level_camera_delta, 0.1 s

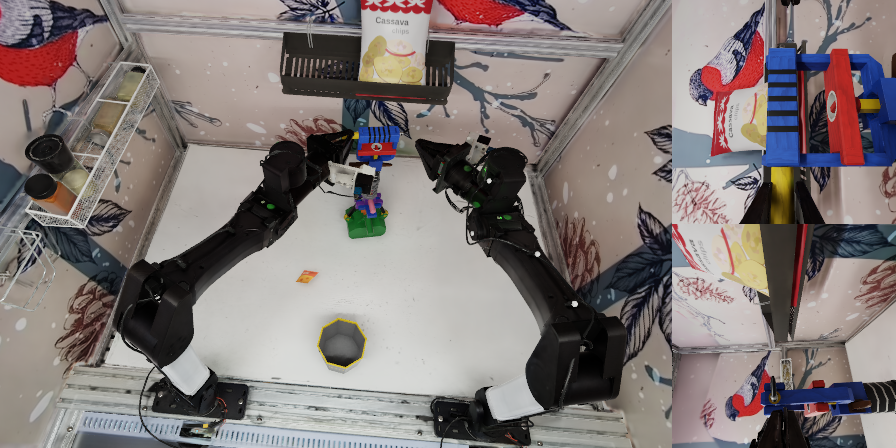R 182 575 546, -62 3 79, 0 100 -4, 0. L 31 569 560, 63 1 78, 1 100 -1, 13. Camera 935, 1 85 53, 100 -1 0

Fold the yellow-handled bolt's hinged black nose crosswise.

R501493501506501500500 L500500500500500500487
